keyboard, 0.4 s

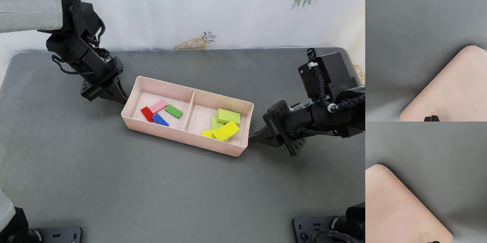R 172 513 217, -61 79 6, 51 45 -74, 0. L -126 511 310, 55 80 -26, 82 -44 37, 0. Camera 549, 2 89 45, 100 -2 0

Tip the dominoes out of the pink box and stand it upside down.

L> w1
